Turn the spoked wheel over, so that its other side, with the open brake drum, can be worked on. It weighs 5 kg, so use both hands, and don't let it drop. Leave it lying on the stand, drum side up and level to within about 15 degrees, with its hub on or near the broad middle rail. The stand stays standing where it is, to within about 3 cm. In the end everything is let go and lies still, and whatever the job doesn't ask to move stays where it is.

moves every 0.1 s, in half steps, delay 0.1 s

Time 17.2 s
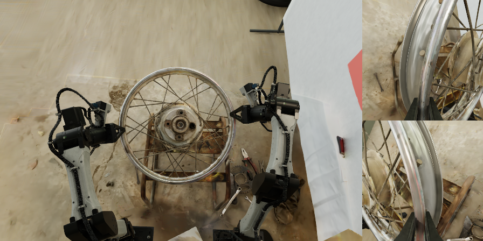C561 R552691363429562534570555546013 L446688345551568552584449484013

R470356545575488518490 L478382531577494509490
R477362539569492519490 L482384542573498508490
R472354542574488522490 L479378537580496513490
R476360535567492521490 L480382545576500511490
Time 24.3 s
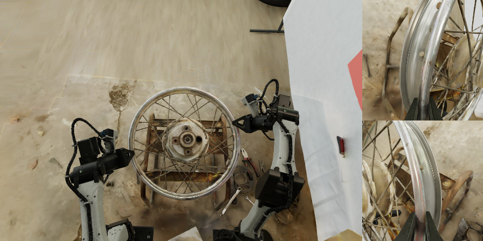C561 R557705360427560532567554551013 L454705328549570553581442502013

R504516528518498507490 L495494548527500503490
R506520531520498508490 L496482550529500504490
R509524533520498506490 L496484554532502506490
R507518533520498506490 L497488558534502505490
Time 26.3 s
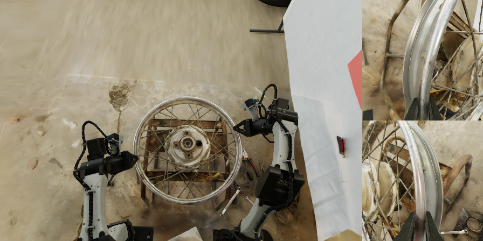C561 R559711358429566526569557545014 L455718328551575541579440511013

R496526529484502511490 L498488519489492494490
R496526529482502510490 L497490517488492492490
R495528527480502510490 L497492517486492493490
R495530527480502510490 L497494517484490493490
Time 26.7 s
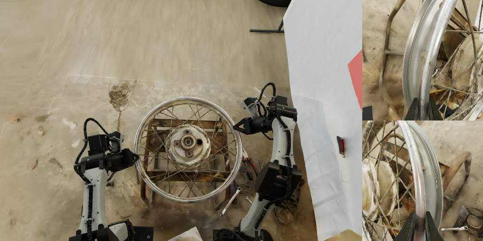C561 R560713359430568522570558543014 L456719329552577537579440513013

R495532525478502511490 L497496517484490493490
R496532519478504511490 L496496513484490493490
R493530518480504510490 L496496511484490493490
R492526512482504512490 L495496507487490495490
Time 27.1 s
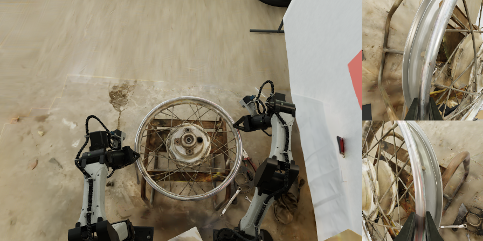C561 R560714362431569519570559541014 L456720331553577534578439515013

R492524510484504511490 L495494505489488494490
R492522510484504511490 L493494505491488494490
R492524510484504511490 L493494505491488494490
R492522510484504511490 L493494505491488494490
R492522510484504511490 L495494505491488494490
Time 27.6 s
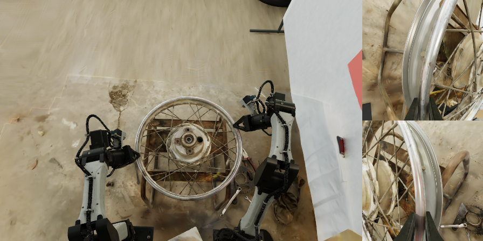C561 R560715362431570519570559540014 L457720331554578533578439516013

R492522510484504511490 L495494505491488494490
R492522510484504511490 L495494505491488494490
R492522510484504511490 L495494503491488494490
R491522508484504511490 L495494503491488496490
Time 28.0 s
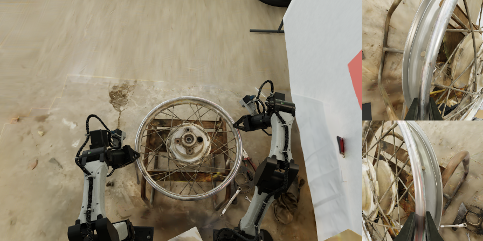C561 R560715362431570519570559540014 L457720331554578533578439516013

R491522508484504511490 L495494503491488496490
R491522508484504511490 L495494503491488496490
R491522508484504511490 L495494503491488496490
R491522508484504513490 L495494503493488495490
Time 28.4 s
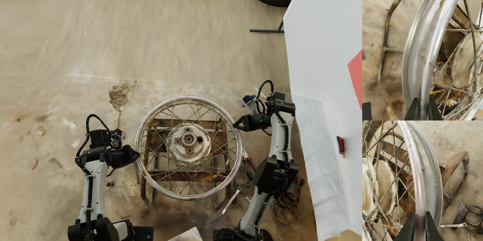C561 R560715362431570519570559540014 L457720331554578532578439516013

R491522508484504513490 L495494503493488495490
R495522507484506511490 L497494507493490495490
R501522504484506511490 L500494508493492495490
R512522500486510511490 L509494516493496495490
R524522495486512511490 L516494521493498495490
R538520488488516511490 L530496529495504495490
R549520480490518510490 L537494533497508495490
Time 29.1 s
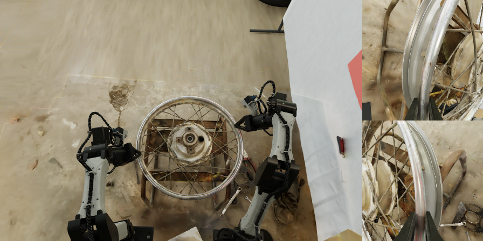C561 R563715362432570519571559538014 L458720333555578530578440515013

R556516475492520510490 L544494536499512494490
R562504471497520507490 L550492537501514494490
R500500500500500500490 L500500500500500500490
R500500500500500500490 L500500500500500500490
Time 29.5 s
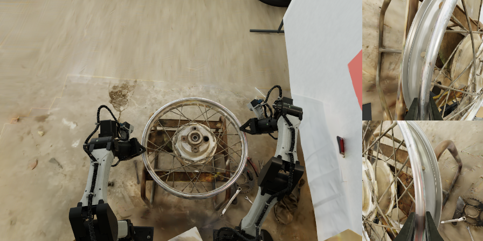C561 R569718360433571521574560531014 L463720338555579526580441512013

R480502510 L485500485
R470502514 L477500478
R472502514 L470500471
R467502517 L465498468
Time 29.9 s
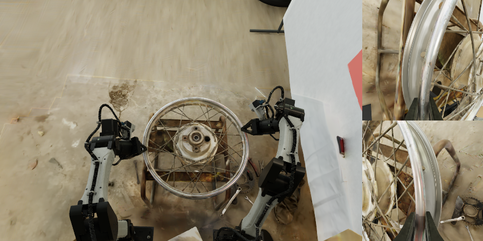C561 R569718360434571522574559531014 L463720338556579525580440511013

R472502514 L462498465
R469502516 L462498461
R469502518 L461498459
R466502523 L459498457
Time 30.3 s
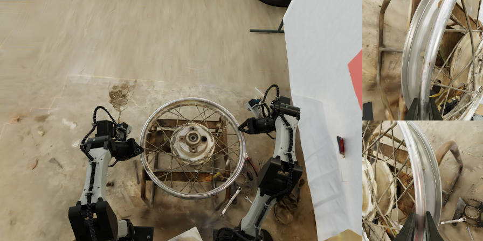C561 R566718360433572520574559533014 L460720337557579525579439512013

R464502525 L456498454
R467504527 L458498451
R471504526498506502490 L463500448
R473504526498508502490 L466500444
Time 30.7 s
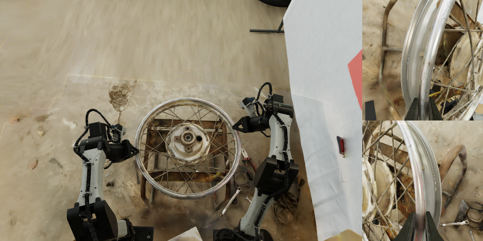C561 R560718362433572519573559535014 L455720335557578526578439514013

R484504524498508502490 L477500445501504504490
R496504521498510502490 L486500450499506504490
R505504517498510502490 L495500452499506504490
R509504516498512502490 L497500454499506504490
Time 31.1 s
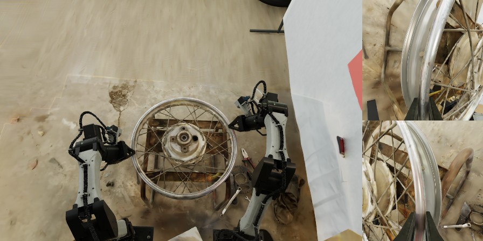C561 R556718363433572518573559536014 L451720334556578527577439515013

R509504516498512502490 L497500454499506504490
R509500506498508502490 L504498471498506502490
R511496496498506502490 L512496487
R513494491498504502490 L513496495498506500490
R516494487 L517496503
R516494487 L519496502500506498490
R515494485 L516496501500506498490
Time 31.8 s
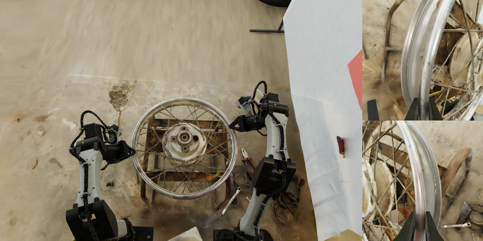C561 R557718363433572518573559535014 L452720335556578527578439515013

R512492487 L516496497500506498490
R512492487500502500490 L514496497500506498490
R512492487 L516496497499506496490
R514492487500504500490 L516496497499506496490
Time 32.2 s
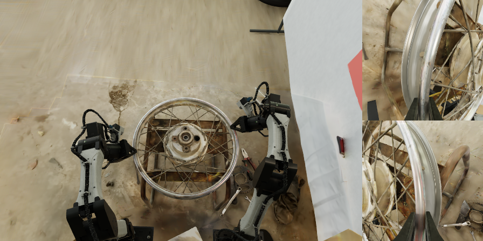C561 R558719362433572519573559534014 L453720336556579527578440514013

R514492487 L518496498499506496490
R516492487 L518496498499508496490
R516492487 L518496500499508496490
R516492487500504502490 L518496498499508496490
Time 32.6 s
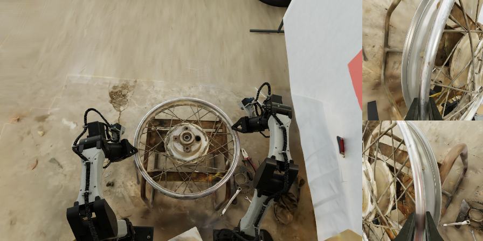C561 R560719361434572519574559533014 L454720336556579526579440513013

R516492487 L520496498499508496490
R518492486 L520496498499508496490
R518492488500504502490 L522496500497508496490
R518492488 L522496500497508496490
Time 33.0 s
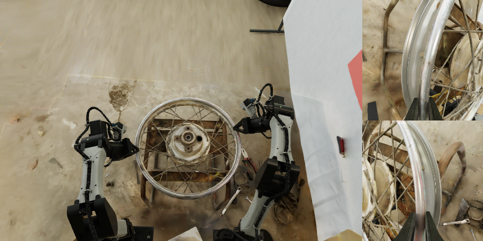C561 R562719361434572520574559532014 L455720337556579525579440512013

R520492486500506502490 L522496500497508496490
R520492486 L524498497497508496490
R520492486 L524498497497508496490
R520492486500504502490 L524498497497508496490
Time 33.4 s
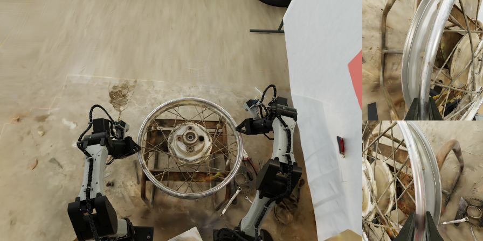C561 R564718360434572521575559531014 L457720339557579524579440510013

R520492486500506502490 L524496497497508496490
R522492485500506502490 L524496497497508496490
R522494485500506502490 L526498499497508496490
R522494485500506502490 L524496499497508495490
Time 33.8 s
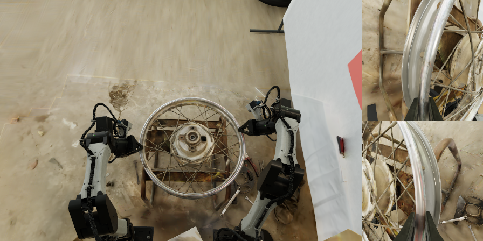C561 R567718359435573523576559529014 L460720340557579523580440508013

R522494485500506502490 L524496499497508495490
R520496488501506504490 L524496499495508495490
R520496488499506504490 L524496497495508495490
R522498487499506504490 L526496497495506495490
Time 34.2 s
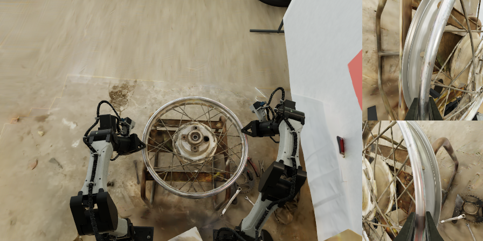C561 R570718357436573525577558528014 L462720342558579522580440505013

R522498485499506504490 L527496495495506495490
R522500485499506504490 L527496495495506495490
R524500485499508504490 L528496496493506495490
R522500485499508504490 L528496496493506495490
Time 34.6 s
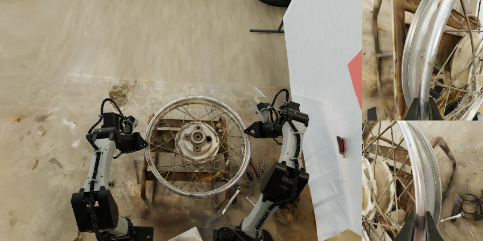C561 R573718356437573527577558526014 L465720344558579521580440503013

R522500485499508504490 L528496496493506495490
R520498488499506504490 L525498495493506495490
R520498490499506504490 L525498495493506495490
R520496490499506504490 L525498495493506495490
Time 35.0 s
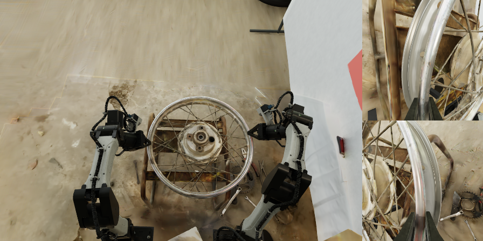C561 R576718355437573528578558524014 L468720345558579519580440500013

R520496488499508504490 L527498495493506495490
R522496487499508504490 L528498496493506495490
R520496488499508504490 L525498495493506495490
R520496488501508504490 L525500495493506495490
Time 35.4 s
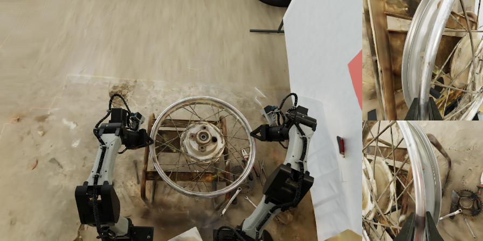C561 R579718353438573529578558522014 L471720347559579518580440498013

R518496488501508504490 L525500495493506495490
R518496490501506504490 L525500495493506495490
R519494492501506504490 L525500495493506495490
R519496492501506504490 L525500495493504495490
